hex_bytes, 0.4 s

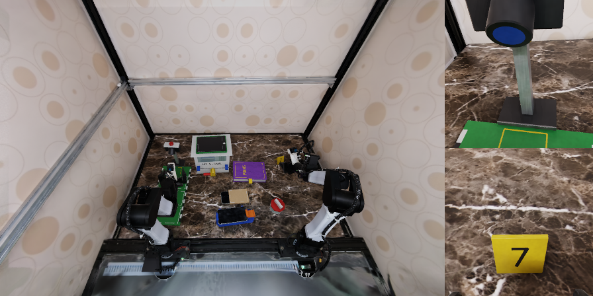R 393 822 579, -27 58 77, 94 0 33, 72. L -269 784 491, -16 21 96, 99 10 14, 95. Camera 887, 0 76 64, 100 0 0

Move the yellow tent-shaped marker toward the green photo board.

8008148047E08217FF3DC800800800800800800000
